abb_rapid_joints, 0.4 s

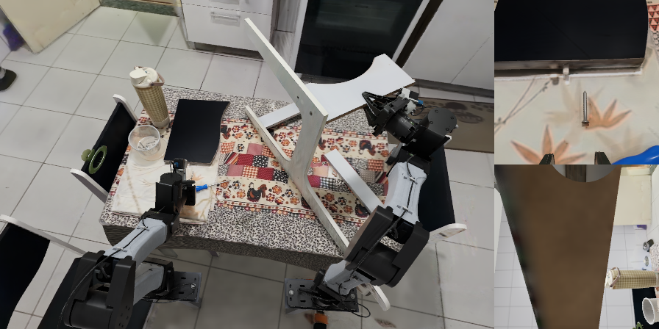R joints -29 92 72 27 -71 98, 435 -289 352, 74 67 3, 0 5 -100, 13. L joints -7 66 17 10 -6 -3, 307 208 53, 78 0 -62, -1 -100 -2, 25. Camera -103 -14 925, 49 2 -87, 6 -100 1
T_ROB_R: MoveAbsJ [-29.3,92.2,71.6,26.7,-71.0,97.7], vmax, fine, tool0;
T_ROB_R: g_MoveTo 13.4;
T_ROB_L: MoveAbsJ [-7.3,65.7,17.3,9.7,-5.7,-3.2], vmax, fine, tool0;
T_ROB_L: g_MoveTo 25.5;

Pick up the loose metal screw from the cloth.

T_ROB_R: g_MoveTo 0.0;
T_ROB_L: MoveAbsJ [-7.7,64.2,15.8,10.7,-4.8,-3.3], vmax, fine, tool0;
T_ROB_L: g_MoveTo 26.3;
